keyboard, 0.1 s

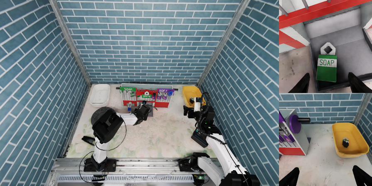R 373 692 456, 0 42 91, 100 0 0, 93. L 25 859 507, 11 72 69, 95 11 -28, 68. Camera 893, 1 77 64, 100 -1 0

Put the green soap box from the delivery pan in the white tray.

L> f1 w1
